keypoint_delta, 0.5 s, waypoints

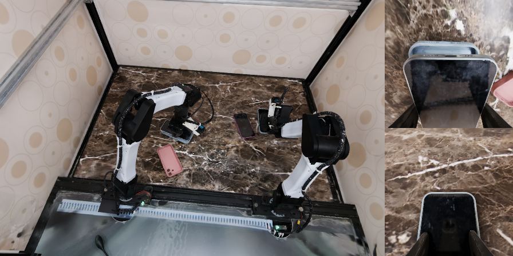R 389 833 594, 6 66 75, 100 1 -8, 48. L -53 811 504, -13 99 -4, -39 -8 -92, 71. Camera 858, 1 84 53, 100 -2 0

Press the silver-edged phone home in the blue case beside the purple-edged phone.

R500513493503515485494516484 L495498500508505527504495497
